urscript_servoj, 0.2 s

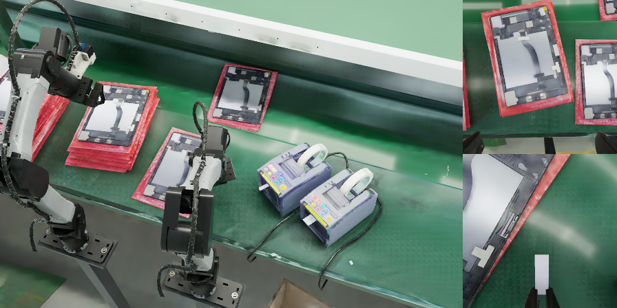R joints 12 77 45 -34 -1 -21, 291 -125 76, 39 10 -92, 52 -84 13, 8. L joints 12 78 99 -84 5 12, 281 232 308, 46 0 -89, -2 -100 -1, 93. Camera -379 -421 1203, 55 21 -81, 33 -94 -1
servoj([0.2120, 1.3512, 0.7860, -0.5970, -0.0187, -0.3627]) # right
rq_move(232) # right
servoj([0.2040, 1.3697, 1.7318, -1.4642, 0.0940, 0.2035]) # left
rq_move(0) # left

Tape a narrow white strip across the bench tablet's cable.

servoj([0.2454, 1.4653, 0.8771, -0.6679, -0.1114, -0.5718]) # right
rq_move(241) # right
